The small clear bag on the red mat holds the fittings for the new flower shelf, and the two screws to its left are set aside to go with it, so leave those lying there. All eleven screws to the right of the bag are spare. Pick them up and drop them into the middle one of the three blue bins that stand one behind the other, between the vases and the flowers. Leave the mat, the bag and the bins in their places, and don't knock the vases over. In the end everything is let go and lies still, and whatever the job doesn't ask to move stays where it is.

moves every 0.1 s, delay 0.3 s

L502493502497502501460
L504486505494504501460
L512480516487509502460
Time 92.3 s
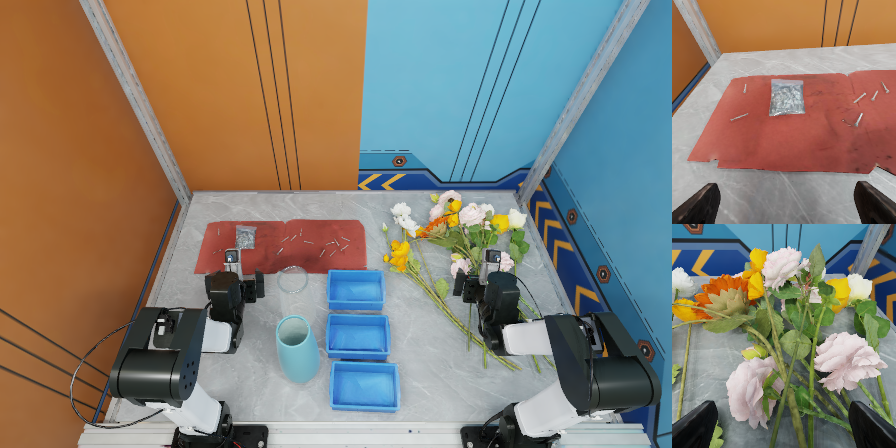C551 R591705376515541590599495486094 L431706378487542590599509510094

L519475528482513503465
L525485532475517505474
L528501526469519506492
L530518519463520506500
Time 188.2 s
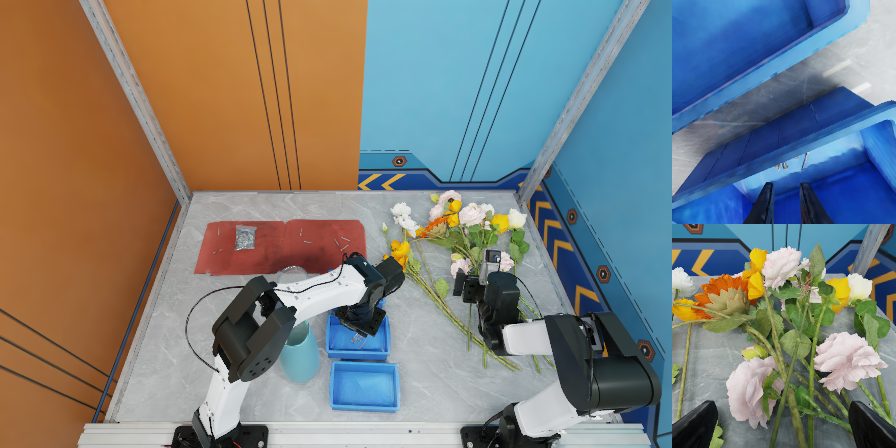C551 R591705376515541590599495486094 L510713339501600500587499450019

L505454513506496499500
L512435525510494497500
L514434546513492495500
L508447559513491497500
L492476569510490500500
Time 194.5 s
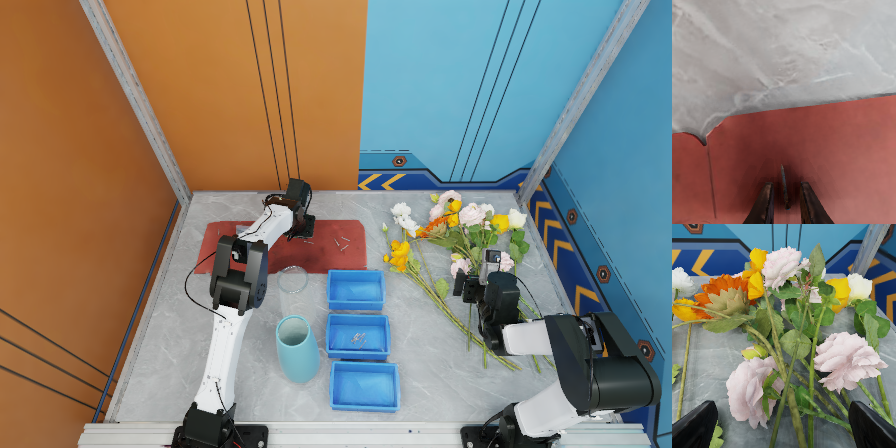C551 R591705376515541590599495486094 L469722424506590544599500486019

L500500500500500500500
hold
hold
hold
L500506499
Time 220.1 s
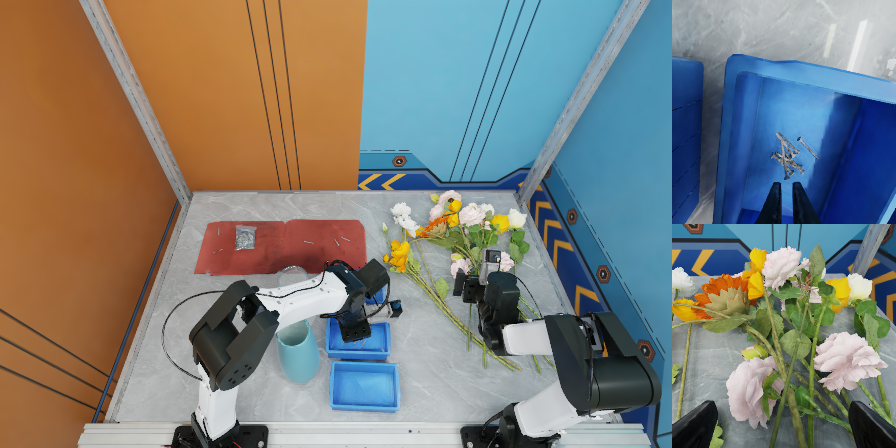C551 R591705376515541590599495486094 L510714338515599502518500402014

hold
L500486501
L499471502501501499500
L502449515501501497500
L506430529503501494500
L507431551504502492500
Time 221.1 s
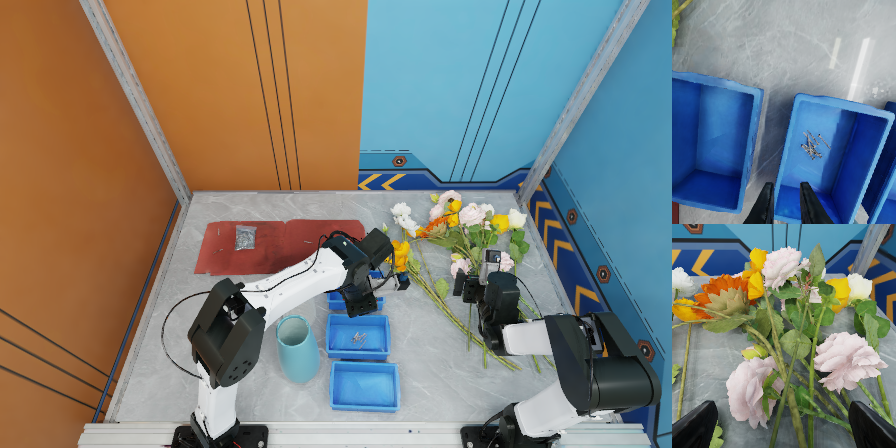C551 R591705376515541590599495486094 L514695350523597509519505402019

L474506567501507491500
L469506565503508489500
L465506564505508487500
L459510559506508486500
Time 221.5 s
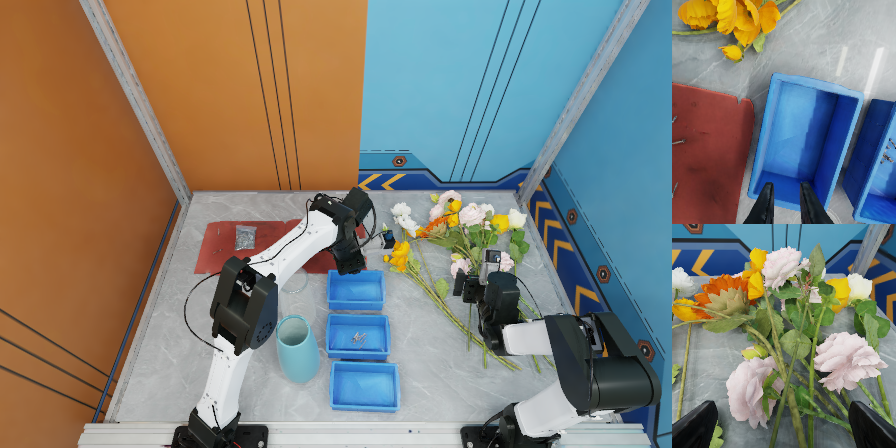C551 R591705376515541590599495486094 L508696375526596509520504402019

L457511558507508484500
L456511555509508483500
L456512553510509482500
L463512542510509483500
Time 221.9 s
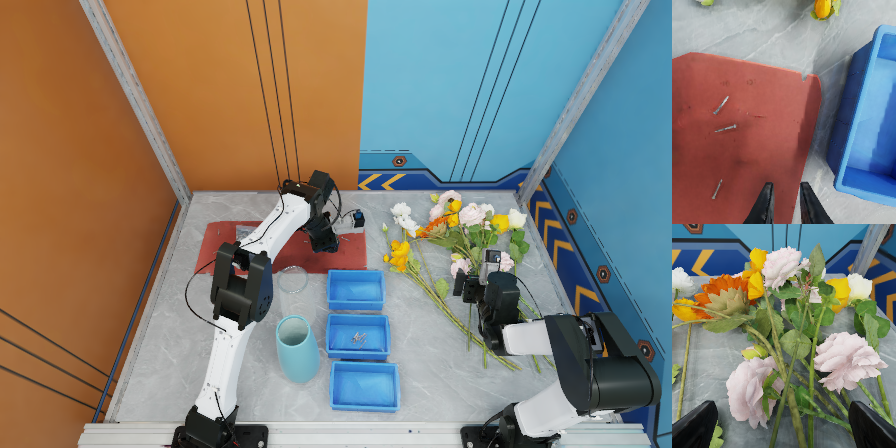C551 R591705376515541590599495486094 L493703395534594510520504402019

L470512535510508484500
L486510523509508487500
L498507518508507490500
L506498513507506492500
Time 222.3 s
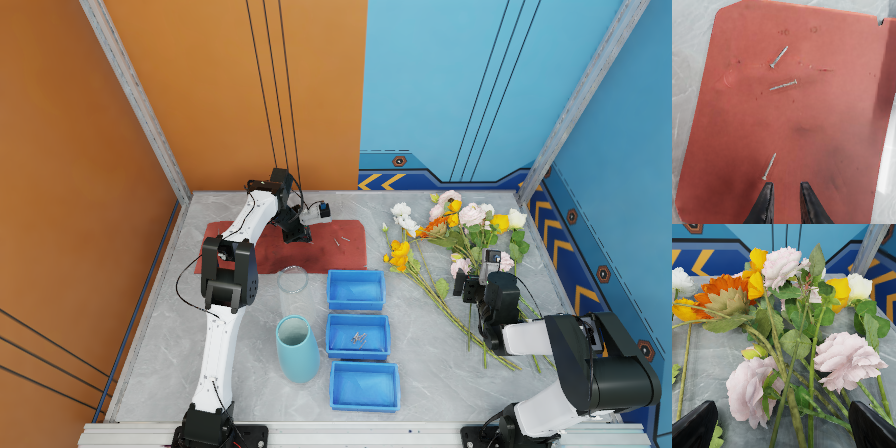C551 R591705376515541590599495486094 L476712410545588513519505402019

L509491510506505493500
L507487508506504494500
L506485508505503495500
L505487506505503495500
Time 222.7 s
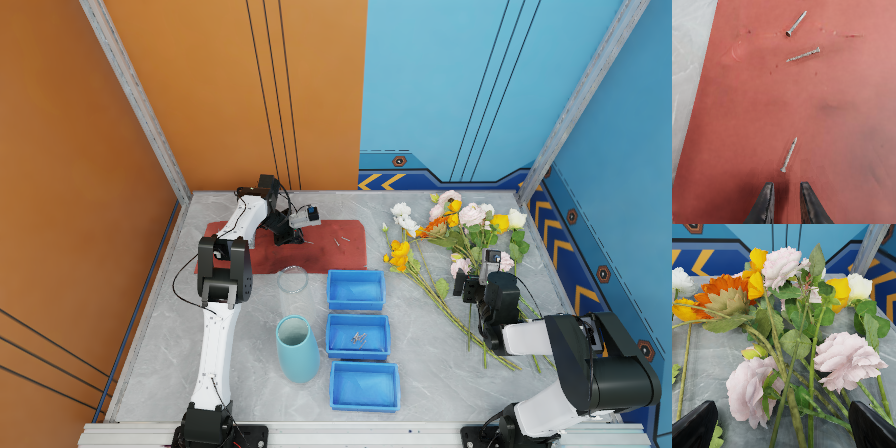C551 R591705376515541590599495486094 L471719413550586514517506402019

L505487506504503495500
L505488504504503495500
L505488504503502495500
L505489504503502495500
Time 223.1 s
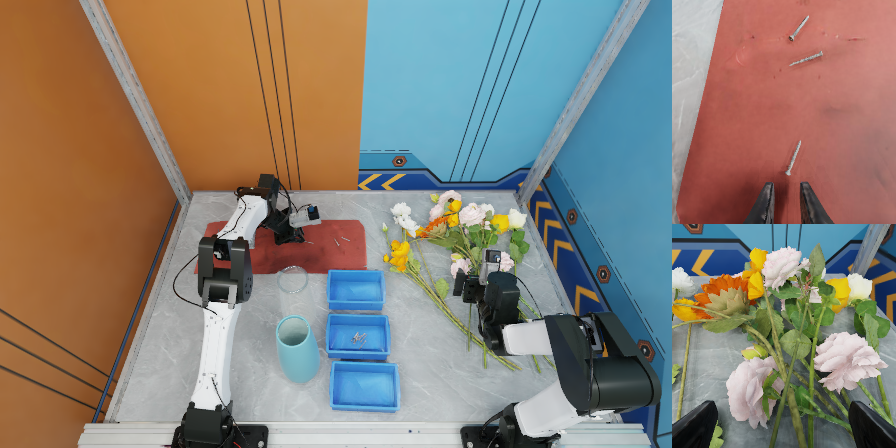C551 R591705376515541590599495486094 L472718414551585515516508402019

L505489503503502495500
L505489503503502495500
L505489503503502495500
L505489502502502495500
L504489502502502496500
L504489502502502496500
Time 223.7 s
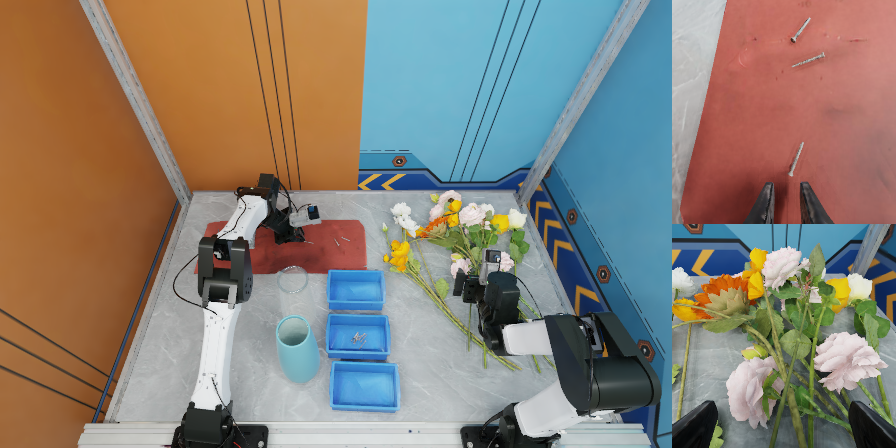C551 R591705376515541590599495486094 L472718415551585516515509402019

L504489502502502496500
L504489502502502496500
L504489502502502496500
L504490502502502496500
L503492501502502497500
L502495500
L501496500
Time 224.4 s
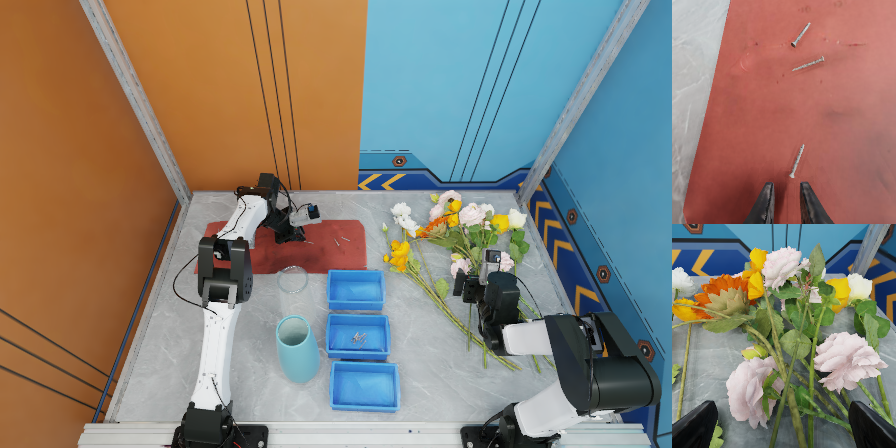C551 R591705376515541590599495486094 L472717415552584516515510402019

L500496500
L499496500
L499497500
L501499500499500498500
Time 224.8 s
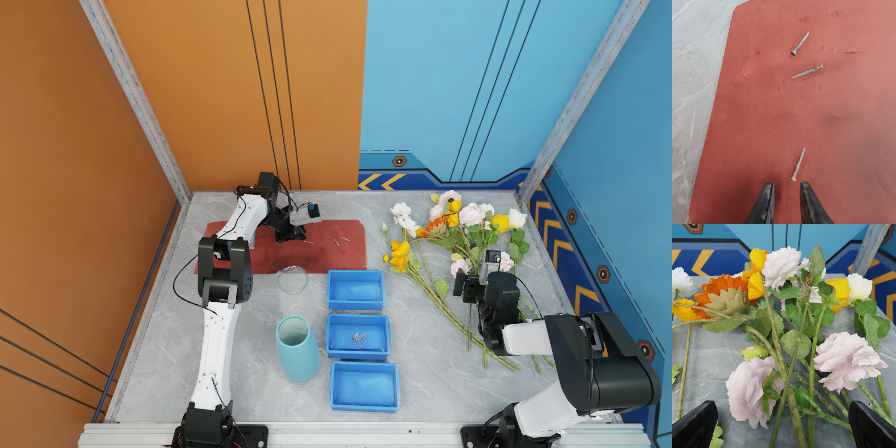C551 R591705376515541590599495486094 L473716415554583516514511402019

L504501499499501497500
L505503499498501496500
L504508498497501496500
L504511497497501496500
L503510497497501497500
L502509497497500498500
L500510497497500499500
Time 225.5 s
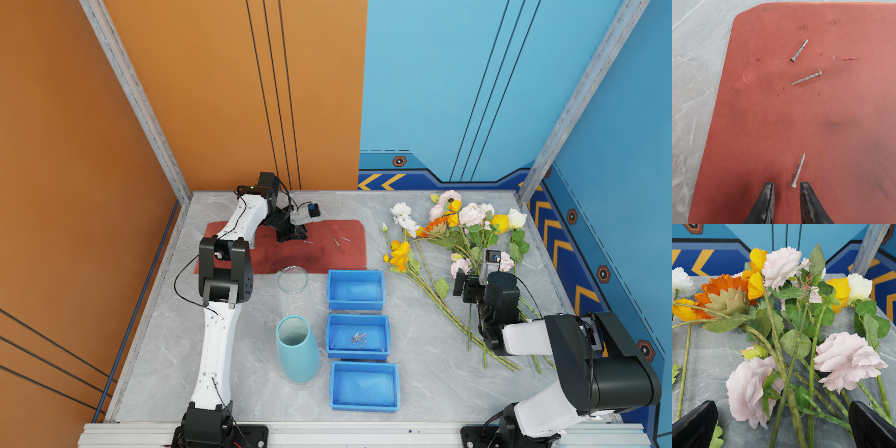C551 R591705376515541590599495486094 L474716415556581515513510401019

L500512497497500499500
L500512497497500499500
L500510497
L499511497
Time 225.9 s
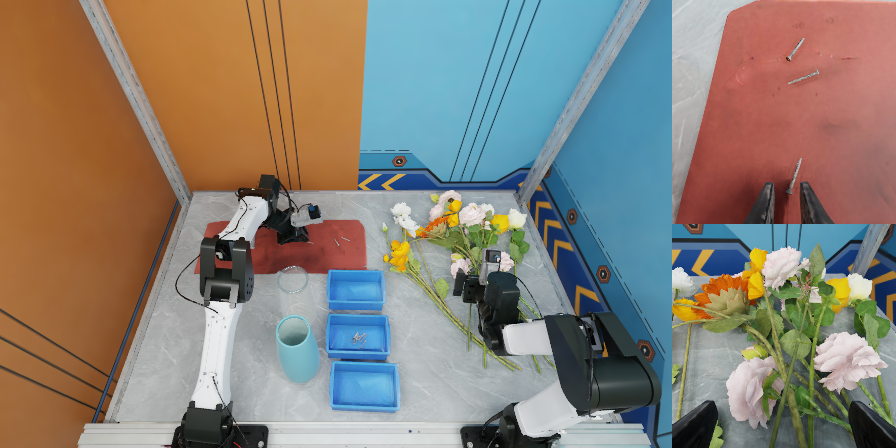C551 R591705376515541590599495486094 L475718415558581514513507401019

L499512497497500500500
L500514496497500500500
L500516496496500500500
L499516496496500500500
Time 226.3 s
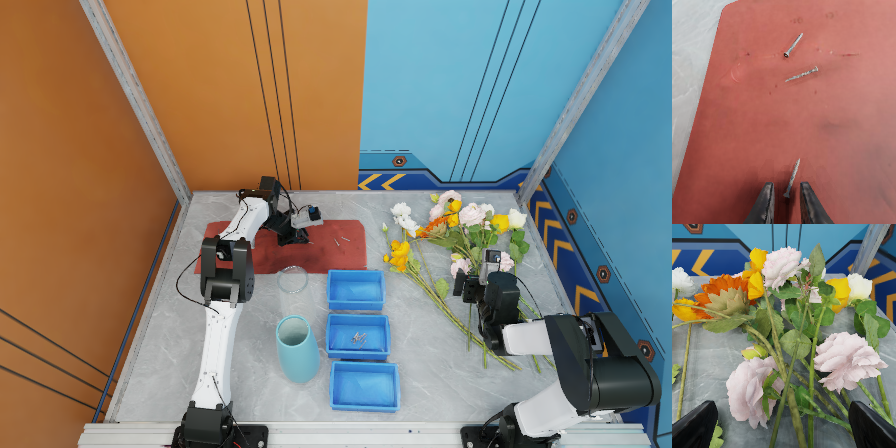C551 R591705376515541590599495486094 L475720415558581513513506401019

L499515496496500500500
L500500500500500500500
hold
hold
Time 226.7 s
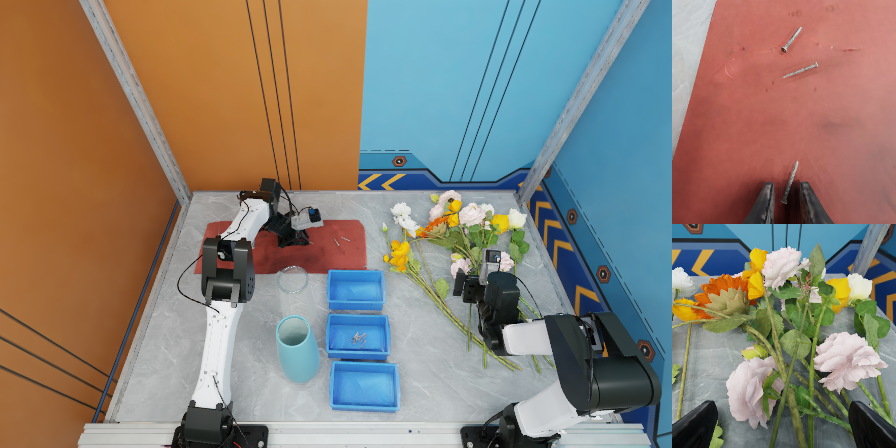C551 R591705376515541590599495486094 L475722414558581512513505401019

hold
L499506498499500500500
L499512497497500500500
L499511497498500500495
L499511497498500500495
L499511497498500501494
L499511497498500501494
L499511497498500501495
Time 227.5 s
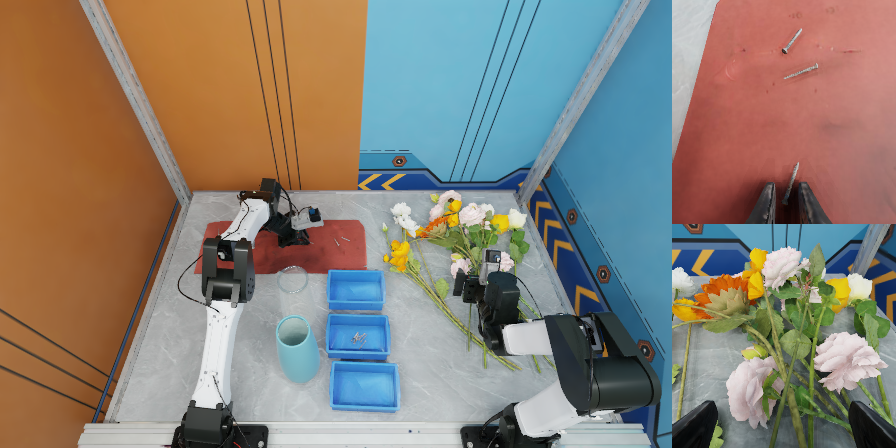C551 R591705376515541590599495486094 L475722414558580512513505401016

L499511497498500501495
L499511497498500501495
L499511497498500501495
L499511497
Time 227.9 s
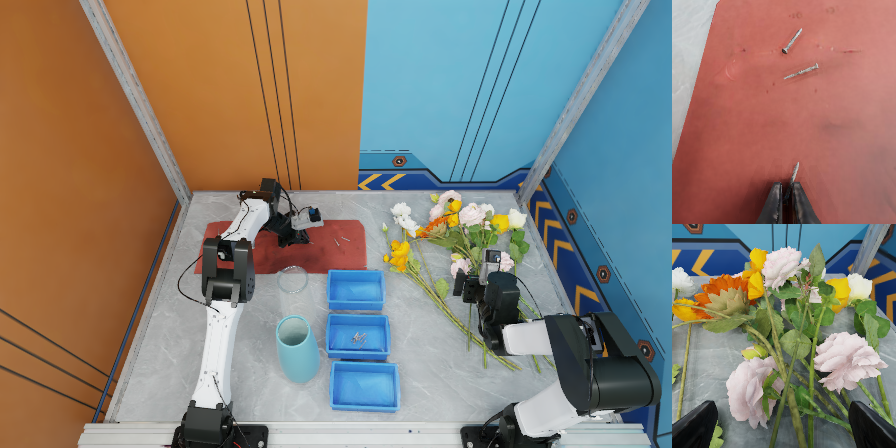C551 R591705376515541590599495486094 L475722414558580512513505401007

L499511497
L499511497
L499493498498500501507
L499475499500500501500
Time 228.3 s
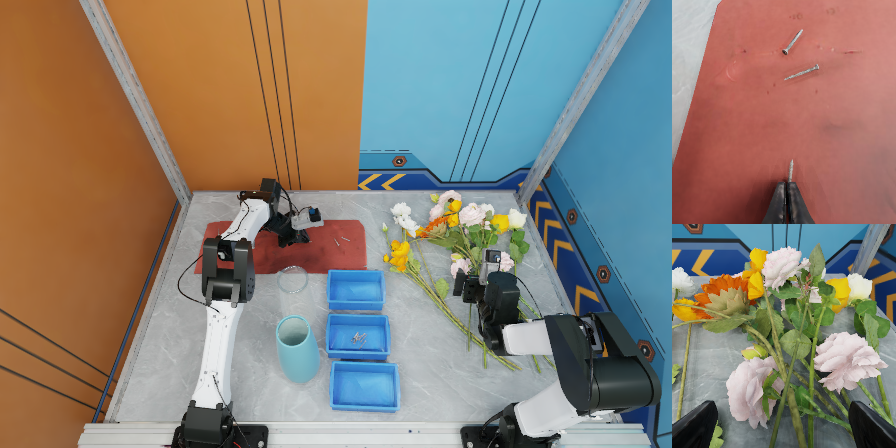C551 R591705376515541590599495486094 L475722415559580512513505401003

L492463496
L485451493
L478447490
L473441489503500500500
L474439493506499500500
L479443495507499499500
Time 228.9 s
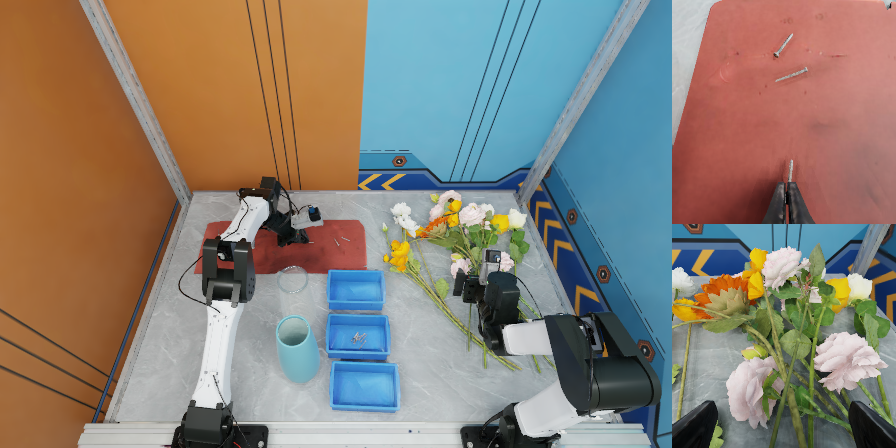C551 R591705376515541590599495486094 L475720412558581507511501401003

L489454496506500499500
L496465496504500499500
L498471497503500499500
L498471499504500499500
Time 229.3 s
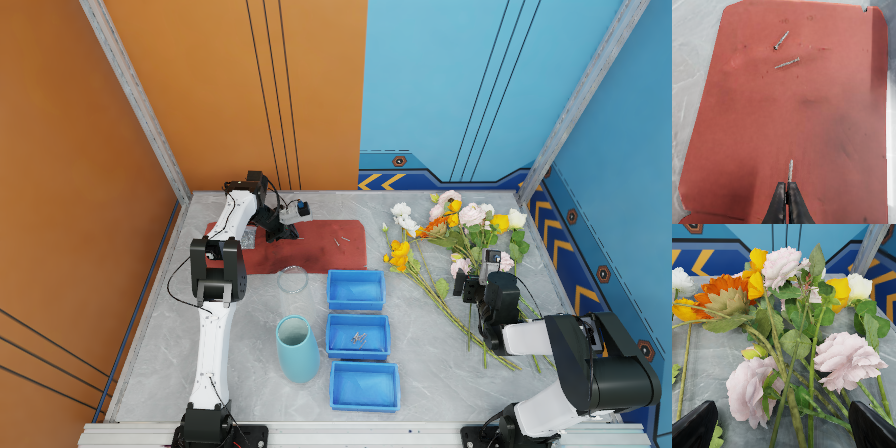C551 R591705376515541590599495486094 L468711411558581509512502401003

L498471499504500499500
L498471500504500499500
L498471501505500499500
L498471501505500499500
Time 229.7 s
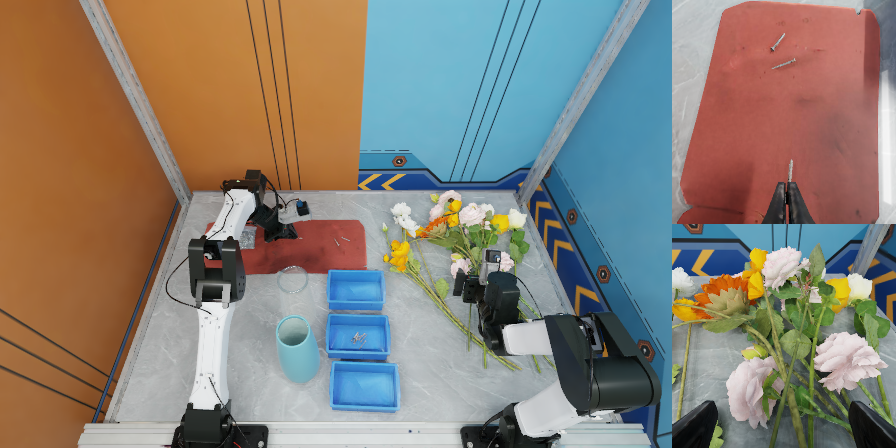C551 R591705376515541590599495486094 L467710410558581508512502401003

L498471502505500499500
L498471502505499499500
L498470502505499499500
L498471502505499499500
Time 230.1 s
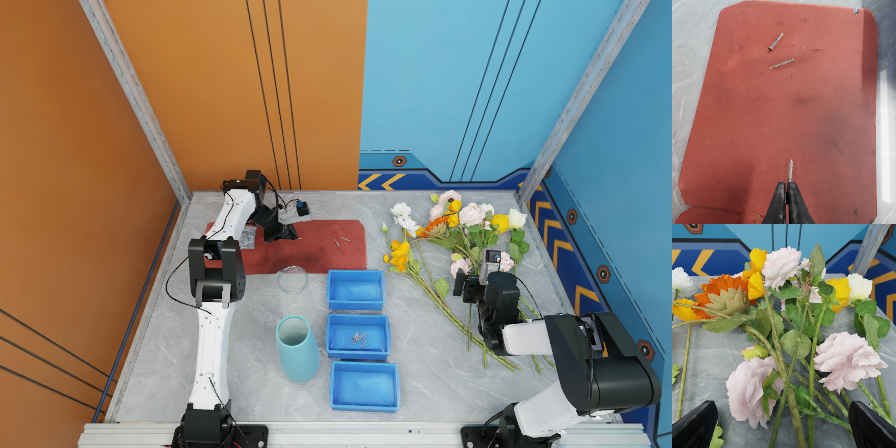C551 R591705376515541590599495486094 L467710409558581508512501401003

L498471502505499499500
L498471502505499499500
L498471502505499499500
L498471502505499499500
L498472502505499499500
L498473502505499499500
L498474502504499499500
L498475501504499499500
L498475502504499499500
L498475502504499499500
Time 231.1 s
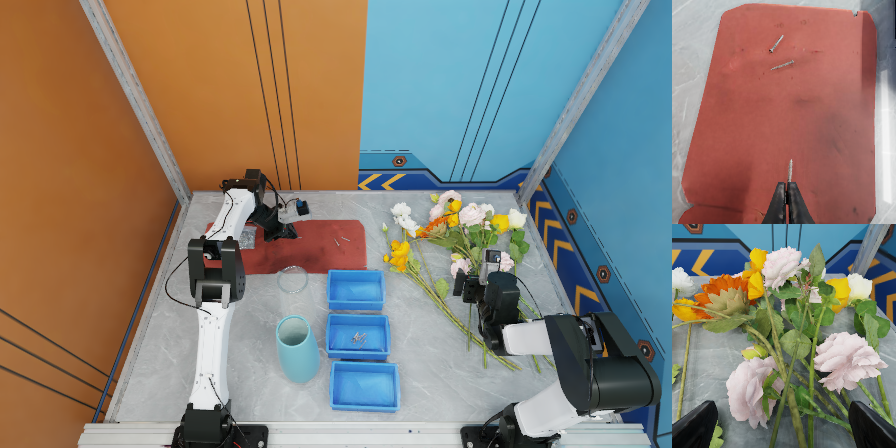C551 R591705376515541590599495486094 L467710409558581508512502401003

L498475502504499499500
L498475502504499499500
L498475502504499499500
L500463500507499499500
L503453498510499499500
L515441490513498501500
L528439483513497503500
L540444475511496507500
